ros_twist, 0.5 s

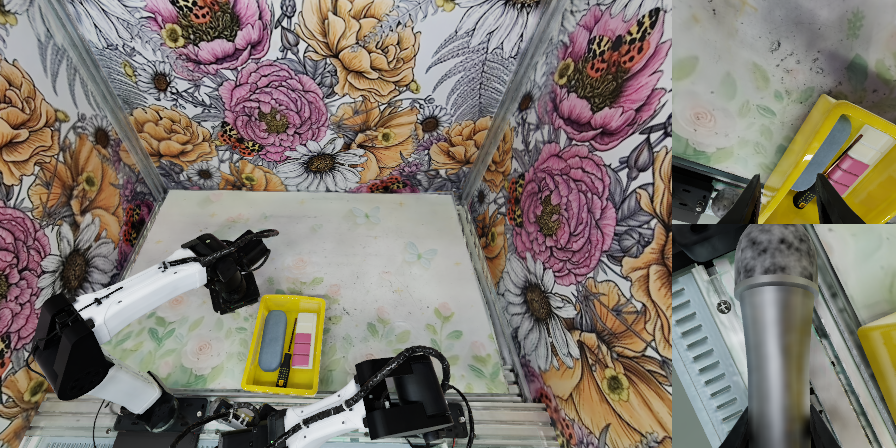R -27 83 22, 22 41 -88, 90 -43 2, 37. L 223 139 140, 6 1 -100, 41 -91 1, 41. Camera -129 -93 895, 64 0 -77, 2 -100 1

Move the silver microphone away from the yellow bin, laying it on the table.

right_twist: {linear: {x: 0.057, y: -0.076, z: 0.188}, angular: {x: 0.01, y: -0.01, z: -0.01}}
right_gripper: {position: 0.015}
left_twist: {linear: {x: 0.000, y: 0.000, z: 0.000}, angular: {x: 0.00, y: 0.00, z: 0.00}}
left_gripper: {position: 0.041}
